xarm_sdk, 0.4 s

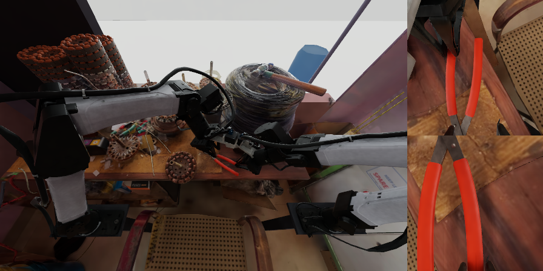R 194 -118 39, 16 58 -80, 82 -53 -22, 13. L 207 -20 117, -28 -47 -84, -87 49 2, 30. Camera -39 27 554, 59 -1 -81, -1 -100 0
right.set_servo_cartesian([193.8, -117.7, 38.5, -164.6, -33.8, 48.3])
right.set_gripper_position(118)
left.set_servo_cartesian([207.1, -20.3, 117.3, 178.4, -33.3, -118.1])
left.set_gripper_position(281)

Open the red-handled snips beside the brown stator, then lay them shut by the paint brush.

right.set_servo_cartesian([216.0, -108.1, 33.0, -163.8, -31.2, 37.5])
right.set_gripper_position(0)
left.set_servo_cartesian([190.8, 20.1, 183.1, 179.6, -34.0, -119.7])
left.set_gripper_position(283)
